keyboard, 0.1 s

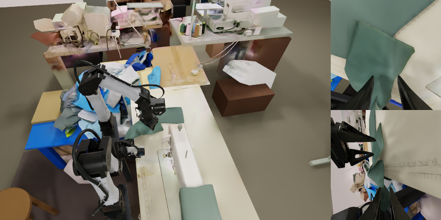R -190 841 519, 29 44 85, -1 89 -46, 15. L -91 837 615, 4 100 4, 75 -1 -66, 46. Camera 875, 0 75 66, 100 0 0

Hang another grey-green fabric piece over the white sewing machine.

R> d1 w1 k1 j1 x15 L> x1
